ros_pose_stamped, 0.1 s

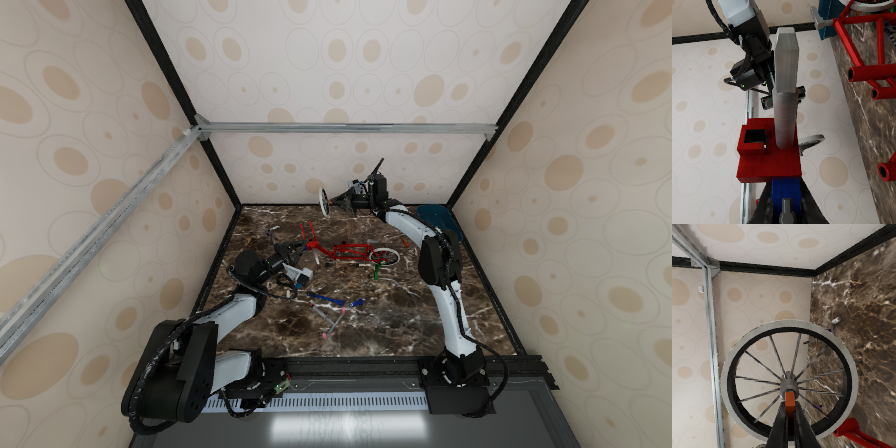R 544 61 227, 25 94 -22, 5 -24 -97, 6. L 330 158 236, 65 -76 3, 10 5 -99, 13. Camera -55 63 793, 65 -1 -76, -1 -100 1
right_pose: {position: {x: 0.5441, y: 0.0606, z: 0.2270}, orientation: {x: -0.778, y: 0.059, z: -0.116, w: 0.615}}
right_gripper: {position: 0.0057}
left_pose: {position: {x: 0.3304, y: 0.1577, z: 0.2356}, orientation: {x: -0.205, y: 0.667, z: -0.659, w: 0.282}}
left_gripper: {position: 0.0129}

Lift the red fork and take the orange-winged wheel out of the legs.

right_pose: {position: {x: 0.5496, y: 0.0235, z: 0.2312}, orientation: {x: -0.809, y: 0.075, z: -0.168, w: 0.559}}
right_gripper: {position: 0.0000}
left_pose: {position: {x: 0.3304, y: 0.1577, z: 0.2356}, orientation: {x: -0.205, y: 0.667, z: -0.658, w: 0.283}}
left_gripper: {position: 0.0000}
